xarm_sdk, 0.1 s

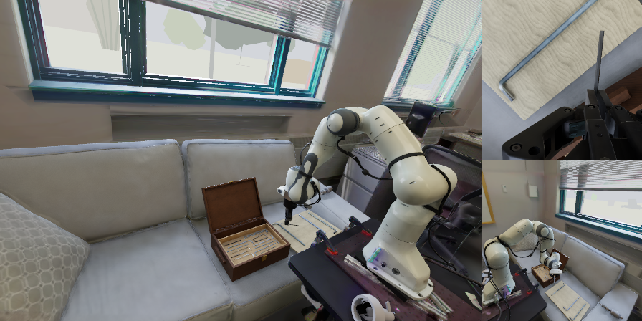R 474 -20 148, -9 -5 -100, -78 63 4, 4. Camera -196 864 991, 73 -53 -43, -52 -84 16
arm.set_servo_cartesian([474.4, -19.5, 148.1, 177.8, -5.3, -128.7])
arm.set_gripper_position(37)

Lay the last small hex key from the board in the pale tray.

arm.set_servo_cartesian([467.1, 63.4, 159.9, 177.8, -4.8, -117.1])
arm.set_gripper_position(0)
